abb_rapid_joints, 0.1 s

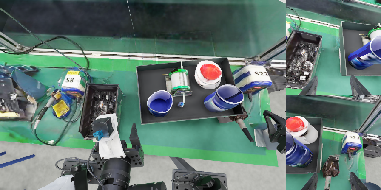R joints -49 62 62 -53 -40 -47, 256 -355 253, 78 9 -62, 16 -98 7, 54. L joints -74 70 69 -74 -49 -81, 185 51 250, 77 6 -63, 17 -98 12, 54. Camera 186 -17 626, 25 6 -97, 8 -100 -4
T_ROB_R: MoveAbsJ [-49.0,62.4,61.7,-53.5,-40.0,-46.8], vmax, fine, tool0;
T_ROB_R: g_MoveTo 54.3;
T_ROB_L: MoveAbsJ [-73.6,70.5,68.9,-74.4,-49.1,-81.0], vmax, fine, tool0;
T_ROB_L: g_MoveTo 54.2;

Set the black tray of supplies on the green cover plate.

T_ROB_R: MoveAbsJ [-48.9,62.6,62.0,-58.1,-40.6,-46.7], vmax, fine, tool0;
T_ROB_R: g_MoveTo 55.3;
T_ROB_L: MoveAbsJ [-73.8,70.0,69.0,-78.2,-47.5,-80.9], vmax, fine, tool0;
T_ROB_L: g_MoveTo 54.8;
